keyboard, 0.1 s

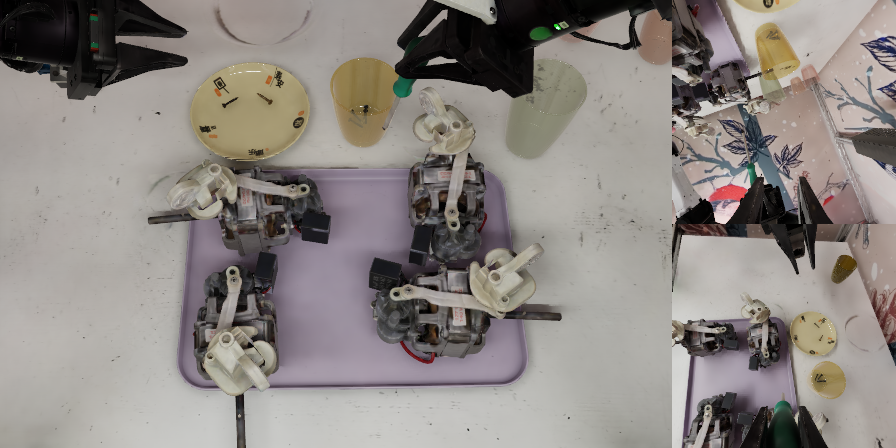R 63 420 356, -69 71 16, 11 -12 99, 19. L -150 491 425, 85 47 23, -6 -36 93, 22. Camera 728, 0 90 44, 100 0 0

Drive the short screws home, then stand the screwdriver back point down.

R> a2 f2 k1 l1 x19 L> a13 f2 w3 i1 q2 j1
